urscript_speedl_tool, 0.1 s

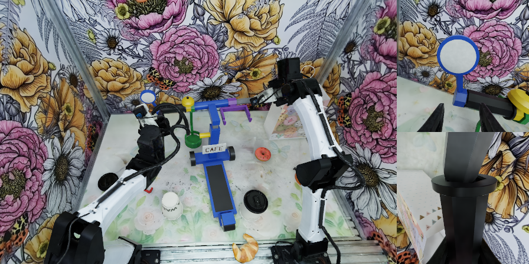R 320 537 663, 12 65 75, -37 -67 64, 32. L -159 538 529, -13 1 99, 93 -35 13, 44. Camera 860, 0 77 64, 100 0 0

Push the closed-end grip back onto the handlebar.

speedl(in_tool([0.006, -0.013, 0.011, -0.01, 0.03, 0.05]), a=5) # right
rq_move(204) # right
speedl(in_tool([0.000, 0.000, 0.000, 0.00, 0.00, 0.00]), a=5) # left
rq_move(136) # left
